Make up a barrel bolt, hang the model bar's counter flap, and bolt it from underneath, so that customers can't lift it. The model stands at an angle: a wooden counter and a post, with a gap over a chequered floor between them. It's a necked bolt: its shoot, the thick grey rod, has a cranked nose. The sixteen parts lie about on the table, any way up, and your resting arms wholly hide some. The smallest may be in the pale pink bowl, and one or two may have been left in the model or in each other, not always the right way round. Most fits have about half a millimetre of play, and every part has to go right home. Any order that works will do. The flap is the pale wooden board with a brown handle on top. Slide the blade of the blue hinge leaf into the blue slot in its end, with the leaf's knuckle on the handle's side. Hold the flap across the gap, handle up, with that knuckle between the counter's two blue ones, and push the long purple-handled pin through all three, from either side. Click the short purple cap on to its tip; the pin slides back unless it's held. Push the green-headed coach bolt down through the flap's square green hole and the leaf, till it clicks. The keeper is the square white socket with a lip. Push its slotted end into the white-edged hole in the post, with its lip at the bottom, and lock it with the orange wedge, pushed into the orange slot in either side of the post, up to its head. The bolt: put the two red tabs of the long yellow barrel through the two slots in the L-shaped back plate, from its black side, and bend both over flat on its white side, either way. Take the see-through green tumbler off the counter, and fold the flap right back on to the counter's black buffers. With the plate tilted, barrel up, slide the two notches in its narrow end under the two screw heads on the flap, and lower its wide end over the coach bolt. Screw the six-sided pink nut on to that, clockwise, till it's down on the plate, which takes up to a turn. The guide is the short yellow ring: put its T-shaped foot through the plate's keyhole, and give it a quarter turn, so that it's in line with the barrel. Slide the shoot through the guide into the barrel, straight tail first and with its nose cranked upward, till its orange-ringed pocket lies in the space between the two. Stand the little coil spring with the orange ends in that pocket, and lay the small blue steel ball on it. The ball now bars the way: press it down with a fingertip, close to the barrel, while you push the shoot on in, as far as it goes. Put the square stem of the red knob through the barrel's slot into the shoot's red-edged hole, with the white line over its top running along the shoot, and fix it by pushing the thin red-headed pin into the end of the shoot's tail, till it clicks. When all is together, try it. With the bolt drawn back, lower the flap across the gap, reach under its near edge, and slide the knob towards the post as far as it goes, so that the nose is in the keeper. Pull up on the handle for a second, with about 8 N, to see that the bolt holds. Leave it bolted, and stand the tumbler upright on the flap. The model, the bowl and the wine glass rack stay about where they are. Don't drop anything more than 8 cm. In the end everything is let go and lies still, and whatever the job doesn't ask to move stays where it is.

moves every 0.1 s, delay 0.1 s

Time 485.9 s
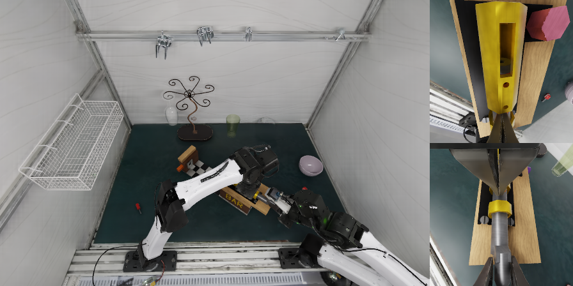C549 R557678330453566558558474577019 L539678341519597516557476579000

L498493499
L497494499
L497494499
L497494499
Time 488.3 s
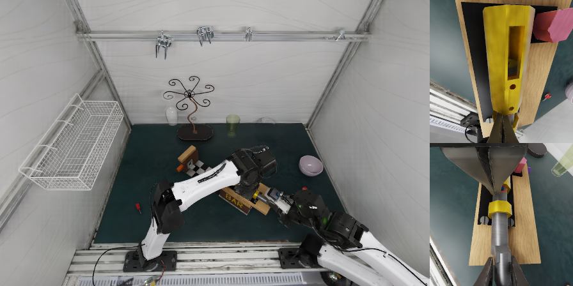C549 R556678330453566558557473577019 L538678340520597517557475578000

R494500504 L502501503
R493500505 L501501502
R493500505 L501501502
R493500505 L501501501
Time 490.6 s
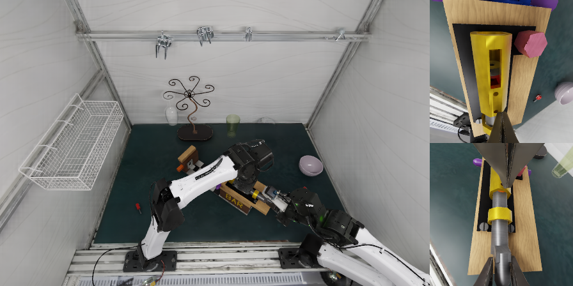C549 R554678332453566558558473577019 L535676345521596519553473580000

R495500503 L479497505500503501500
R493500505 L487497500500504500500
R491500507 L493497497500504501500
R493500506 L495497495500503501500
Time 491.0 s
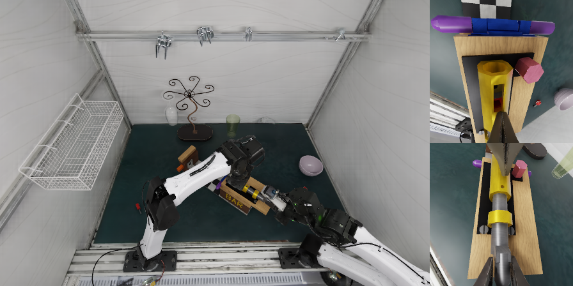C549 R553678332453566558558473577019 L530677349521596518553473581000

R493500506 L495497495
R493500505 L495497495
R493500505 L495497495
R492500506 L495497495
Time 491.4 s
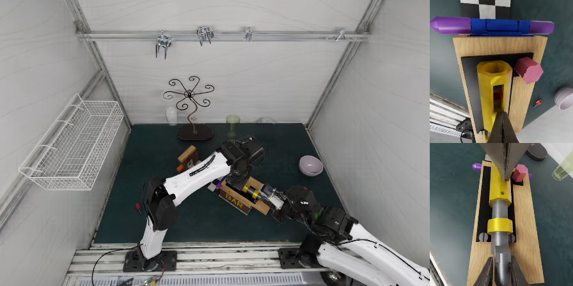C549 R551678334453566558558473577019 L530677349521596518554473580000

R493500506 L496497495
R493500505 L497497496
R495500503 L498497497
R498500502 L500497498
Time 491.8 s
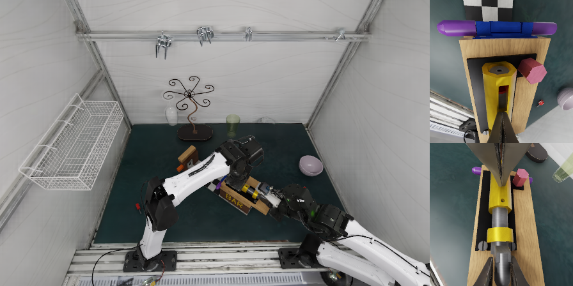C549 R549678336453566558558473577019 L529677348520596517555474580000

L501497499
L501498500
L501499500
hold
hold
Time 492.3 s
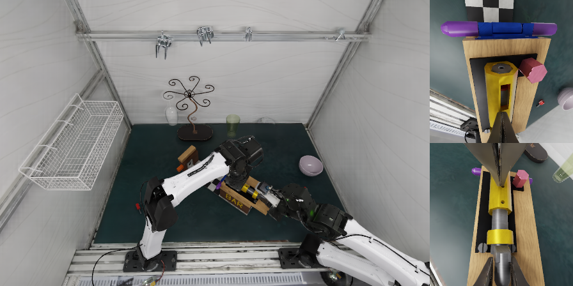C549 R549678336453566558558473577019 L529676347520596517555474580000

hold
hold
hold
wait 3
R500500499500500500514 L501495500
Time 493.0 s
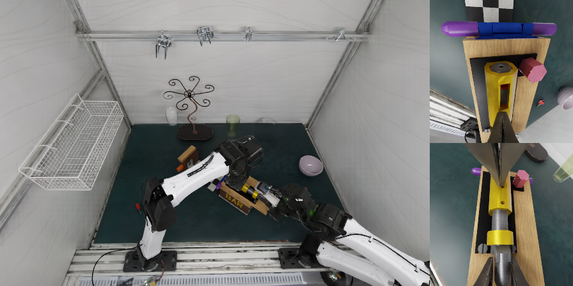C549 R548678336453566558558473577019 L529676347520596517555474580000

R501500499500500500512 L500490500
R504495495500500500507 L500485500
R508489491 L500482500
R509487490 L499489500
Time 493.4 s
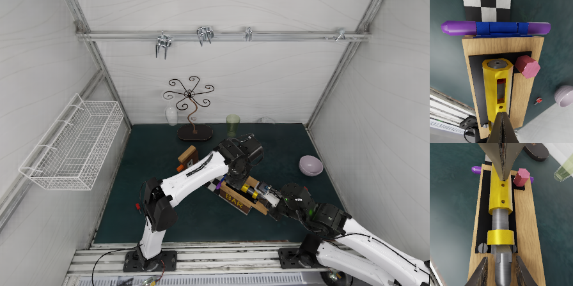C549 R549678336454568557557474578030 L529672348522596519554472579000

R508487490 L498498499498500503500
R507490491 L497506499497500504500
R507492492 L499507499498500503500
R507494493 L501508500498500503500
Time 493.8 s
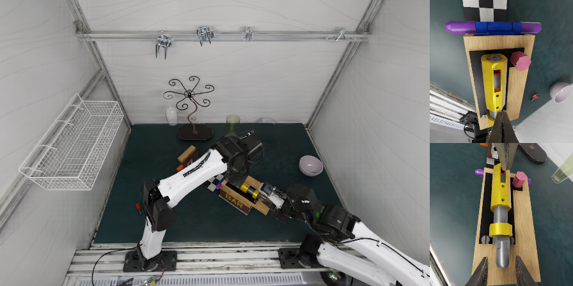C549 R551674333452566557557474578030 L528669347523596519554471579000

R506494494 L501508500498500503500
R504495496 L501508501498500503500
R503496498 L501507501
R502496499 L501504501
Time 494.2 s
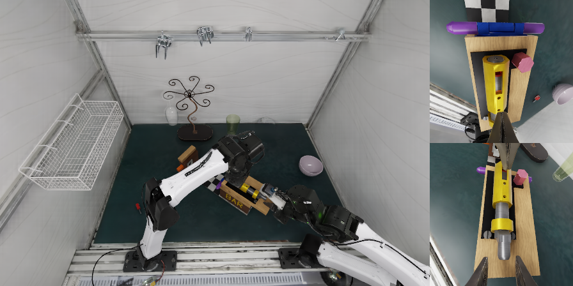C549 R552674332453567557556474578030 L528670347521596518555474579000

R502496499 L500500500
R502495499
R502496499
R501497500
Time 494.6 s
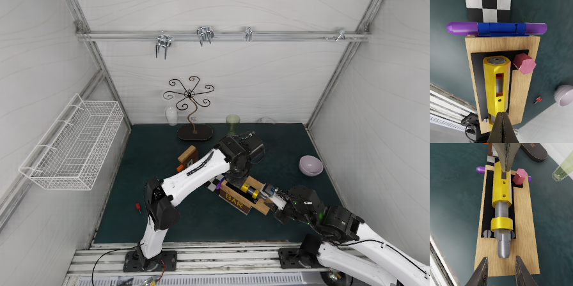C549 R552673332453567557557474578030 L529671347520596517555475580000

hold
hold
hold
R514500505498502500500
R528500510495505499500
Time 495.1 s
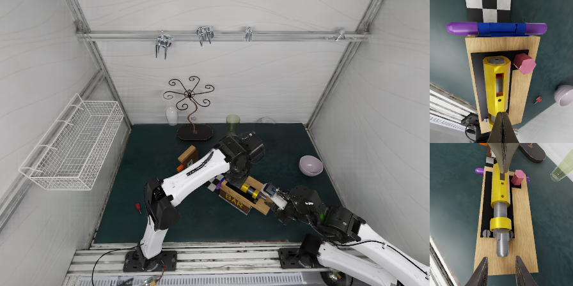C549 R553673332453567558558474577030 L529671347520596517555475580000

R537499512494505499500
R535504508493501498500
R531510504492496498500
R527514502491494499500
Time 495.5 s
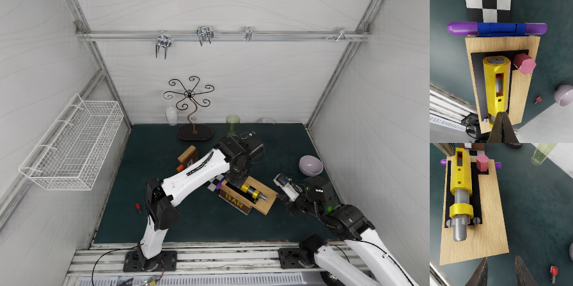C549 R567672338464569562570477567030 L529671347520596517555475580000

R525516503491493500500
R524516504491492501500
R522515505492493501500
R522516506494493502500
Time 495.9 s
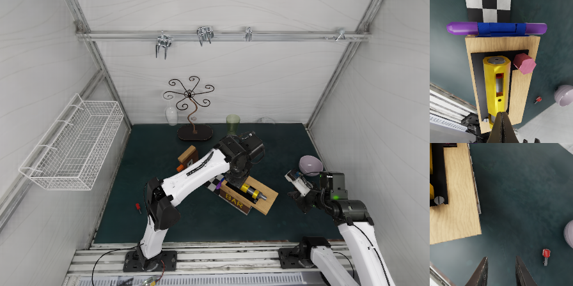C549 R580677342470577557575482564030 L529671347520596517555475580000

R523517507495494502500
R524517507495495502500
R524519508495496502500
R525519509496497502500
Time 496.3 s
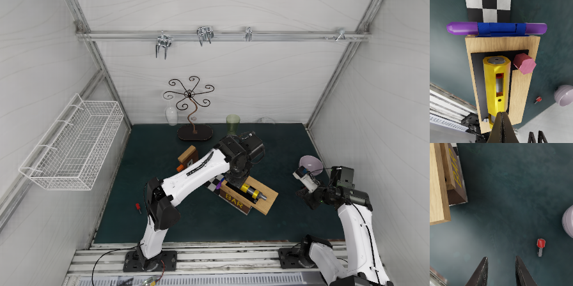C549 R591683346472582550577488563030 L529671347520596517555475580000

R525518510497498502500
R526519512498499501500
R527520513498499501500
R527521513498500501500
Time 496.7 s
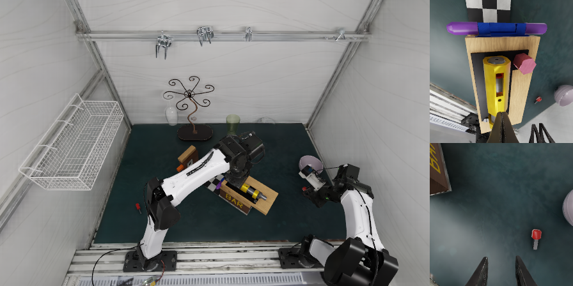C549 R601691349473586544579493561030 L529671347520596517555475580000

R528523513498500501500
R528524512498501501500
R527524511498501500500
R519518507
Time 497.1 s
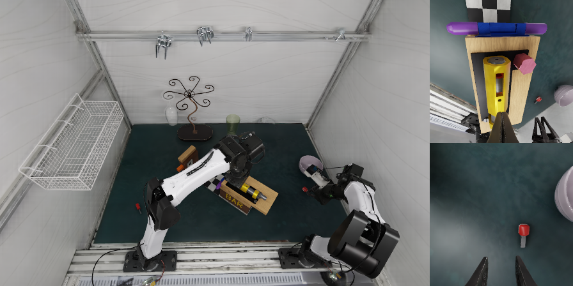C549 R610698354475587541581496558030 L529671347520596517555475580000

R515515505499500500500
R513514504
R513515503498500501500
R510515501
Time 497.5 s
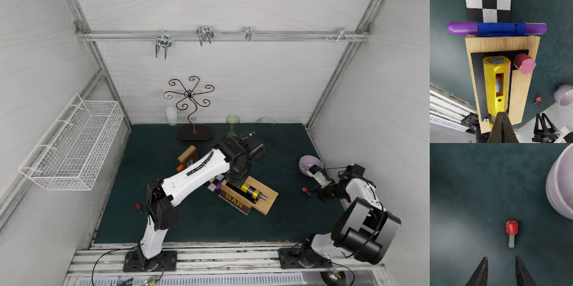C549 R616703357476588540582496557030 L529671347520596517555475580000

R508513501498500501500
R506511500
R506510499
R505510498498500502500
